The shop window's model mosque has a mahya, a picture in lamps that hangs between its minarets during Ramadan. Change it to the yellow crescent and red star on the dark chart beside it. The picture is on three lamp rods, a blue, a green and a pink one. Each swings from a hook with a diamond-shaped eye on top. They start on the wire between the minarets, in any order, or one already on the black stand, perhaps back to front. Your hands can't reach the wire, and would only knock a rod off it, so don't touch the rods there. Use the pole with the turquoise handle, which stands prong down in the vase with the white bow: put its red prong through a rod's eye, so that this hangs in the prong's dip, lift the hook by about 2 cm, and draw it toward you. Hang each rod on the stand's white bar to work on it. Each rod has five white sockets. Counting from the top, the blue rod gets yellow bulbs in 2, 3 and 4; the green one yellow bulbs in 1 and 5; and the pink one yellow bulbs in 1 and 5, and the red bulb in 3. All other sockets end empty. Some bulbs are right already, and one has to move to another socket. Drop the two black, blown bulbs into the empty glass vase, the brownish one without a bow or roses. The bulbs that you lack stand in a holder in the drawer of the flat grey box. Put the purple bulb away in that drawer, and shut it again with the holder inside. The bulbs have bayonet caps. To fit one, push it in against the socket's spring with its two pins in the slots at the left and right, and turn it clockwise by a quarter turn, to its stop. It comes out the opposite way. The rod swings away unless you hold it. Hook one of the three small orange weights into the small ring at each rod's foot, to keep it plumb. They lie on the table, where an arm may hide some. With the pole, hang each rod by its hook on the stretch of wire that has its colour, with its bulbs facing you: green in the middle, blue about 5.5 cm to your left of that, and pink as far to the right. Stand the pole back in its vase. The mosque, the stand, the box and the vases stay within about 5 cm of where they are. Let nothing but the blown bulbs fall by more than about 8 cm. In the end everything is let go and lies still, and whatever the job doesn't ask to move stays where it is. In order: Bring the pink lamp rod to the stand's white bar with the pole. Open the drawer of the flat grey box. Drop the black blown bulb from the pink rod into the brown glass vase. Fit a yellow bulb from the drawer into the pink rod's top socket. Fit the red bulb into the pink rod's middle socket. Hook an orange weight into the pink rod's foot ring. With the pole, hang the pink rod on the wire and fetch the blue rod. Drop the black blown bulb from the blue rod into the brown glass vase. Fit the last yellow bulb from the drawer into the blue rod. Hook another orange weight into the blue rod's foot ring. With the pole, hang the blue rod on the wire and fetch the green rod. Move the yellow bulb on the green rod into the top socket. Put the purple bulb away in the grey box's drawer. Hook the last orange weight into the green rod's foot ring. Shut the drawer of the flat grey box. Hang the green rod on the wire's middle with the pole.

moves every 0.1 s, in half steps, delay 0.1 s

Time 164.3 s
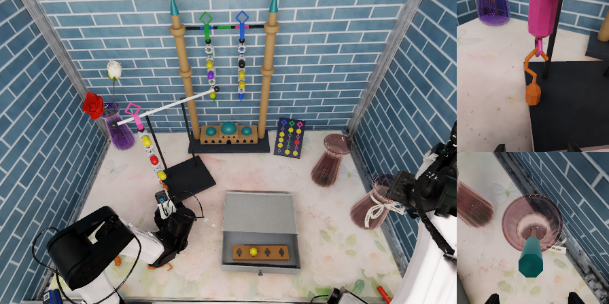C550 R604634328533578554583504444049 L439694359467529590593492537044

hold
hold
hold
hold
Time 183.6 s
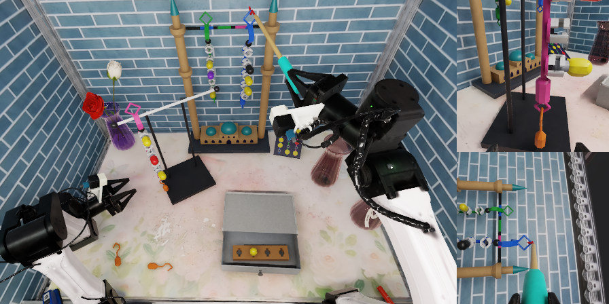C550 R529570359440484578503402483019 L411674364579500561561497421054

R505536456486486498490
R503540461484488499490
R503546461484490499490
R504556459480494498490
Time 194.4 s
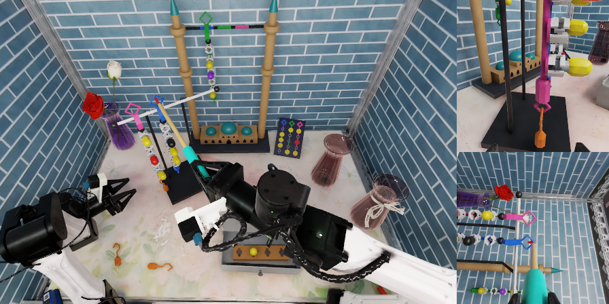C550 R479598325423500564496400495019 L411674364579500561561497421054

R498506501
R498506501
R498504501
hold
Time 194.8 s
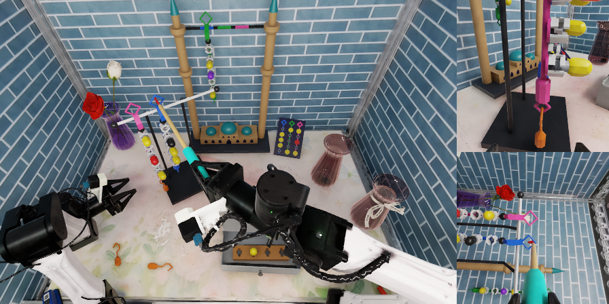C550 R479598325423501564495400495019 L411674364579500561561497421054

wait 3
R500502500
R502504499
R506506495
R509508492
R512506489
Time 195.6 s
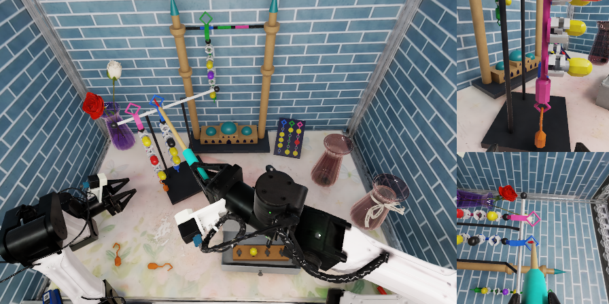C550 R479600325423502564494400496019 L411674364579500561561497421054

R517500486501498502490
R519500485
R520498483
R520496481
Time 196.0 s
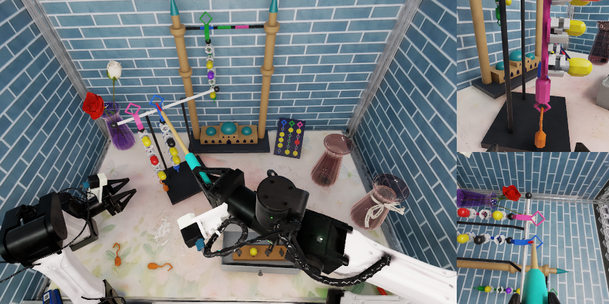C550 R480602324423503564493400496019 L411674364579500561561497421054

R520494481
R519494485503498503490
R517492491
R514490494
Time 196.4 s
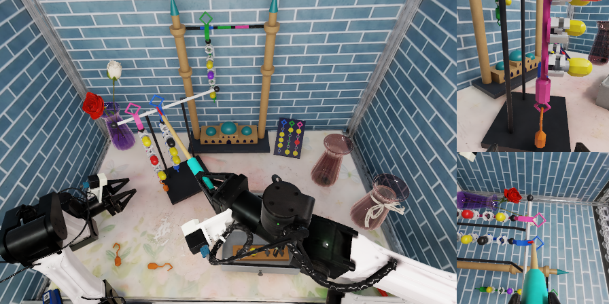C550 R482603322422503563493400496019 L411674364579500561561497421054

R510490495
R510490495
R510490495
R510490495
R507492498
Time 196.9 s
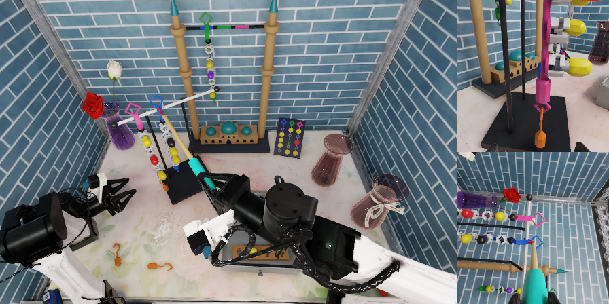C550 R483602321422502563494400496019 L411674364579500561561497421054

R502496499
hold
hold
hold
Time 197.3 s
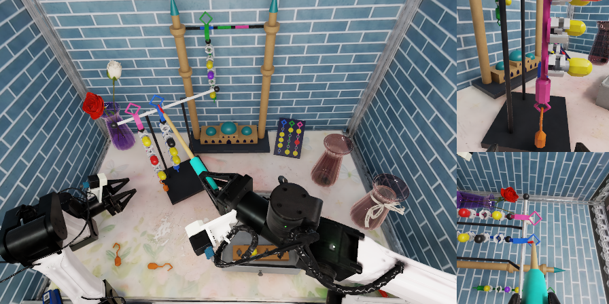C550 R483601321422501563495400495019 L411674364579500561561497421054

R515496492499506502490
R534490485500514506490
R528482464502514513490
R516472453504512520490
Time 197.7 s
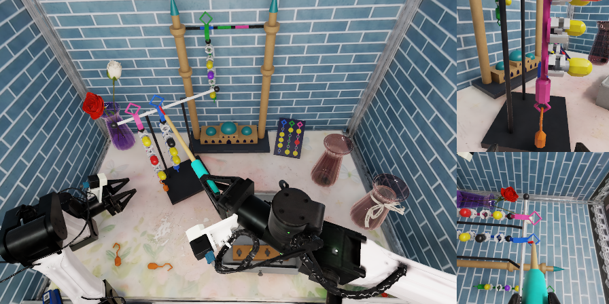C550 R485601318423500564495400494019 L411674364579500561561497421054

R484484451505506518490
R462498459502502513490
R455506468501500509490
R462506480500500506490
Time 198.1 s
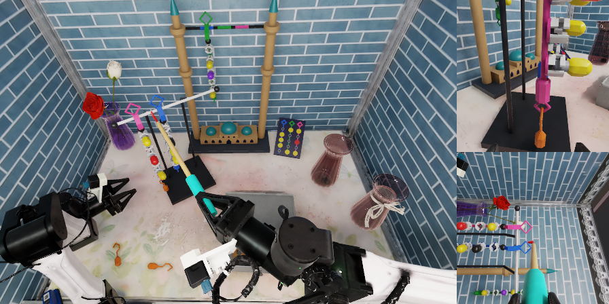C550 R481600308422494562501400492019 L411674364579500561561497421054

R464508493
R466506502501502504490
R463508503501500502490
R466510502
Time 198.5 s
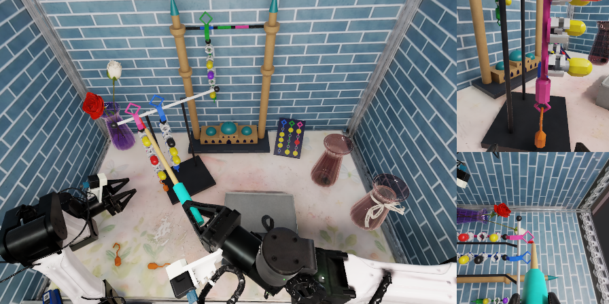C550 R476602306421494561502400492019 L411674364579500561561497421054

R477504499
R484498505
R486498510
R487500517499502502490
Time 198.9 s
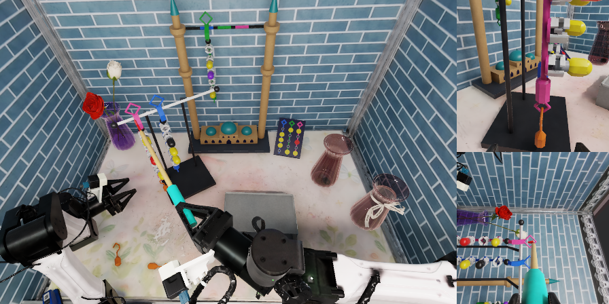C550 R473604306421494561502400492019 L411674364579500561561497421054

R486502519
R487500523500502500490
R488494517
R490490512
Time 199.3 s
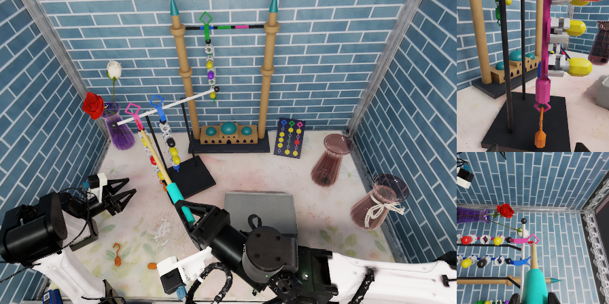C550 R472605308422495562500400492019 L411674364579500561561497421054

R492488506
R494486505
R494486506
R494486506
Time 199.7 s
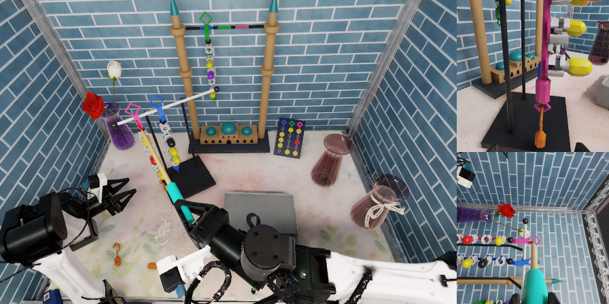C550 R472606308422495562500400492019 L411674364579500561561497421054

R494486505
R498484501
R500484500
R502490501
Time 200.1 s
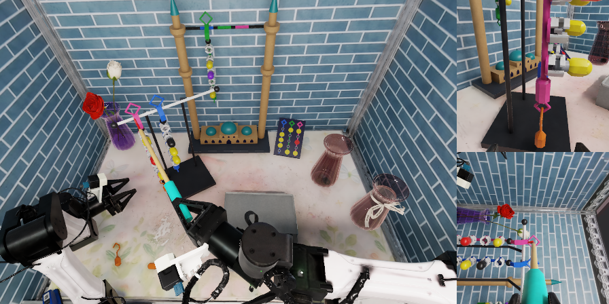C550 R471605309421495562500400492019 L411674364579500561561497421054

hold
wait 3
R494504506498504499490
R490504514
R488504513499504498490
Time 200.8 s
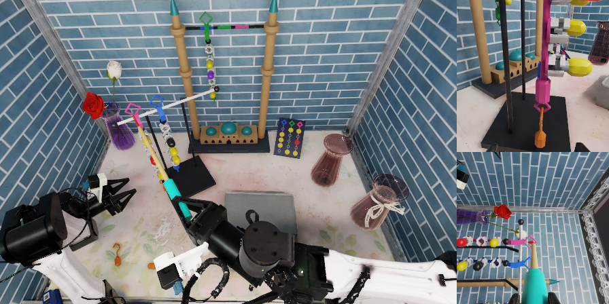C550 R470604309422494562502400492019 L411674364579500561561497421054

R489502515
R492498512498504499490
R492498514
R493500510499504498490
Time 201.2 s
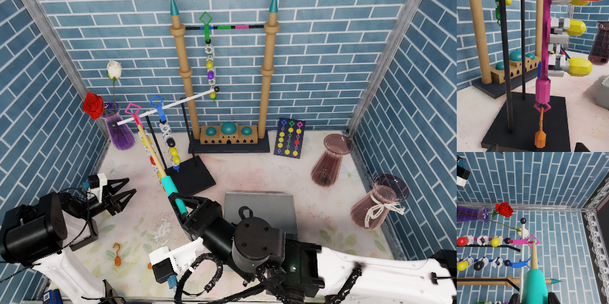C550 R469604312423495563500400492019 L411674364579500561561497421054

R493502510
R493502508
R496504507
R499506504
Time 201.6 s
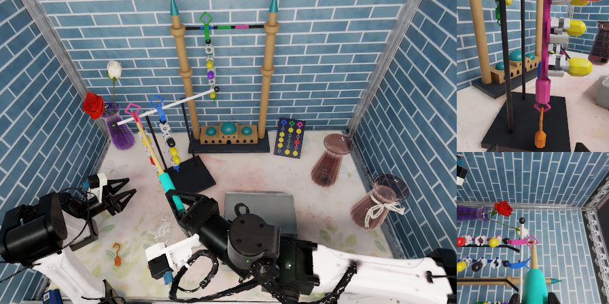C550 R467604313423495564500400492019 L411674364579500561561497421054

R499506502
R500506500
R500506500
R500504500
R500504500
R500504500
hold
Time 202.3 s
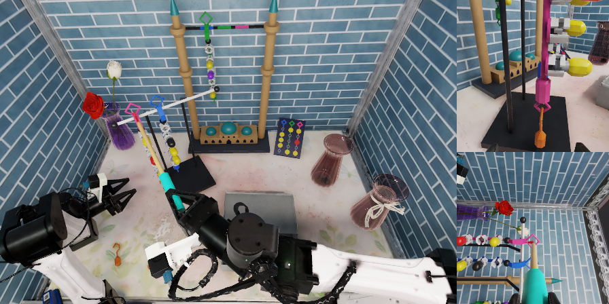C550 R467604313424495564500400492019 L411674364579500561561497421055

hold
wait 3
R494500505500502500490
R491498510
R488496513
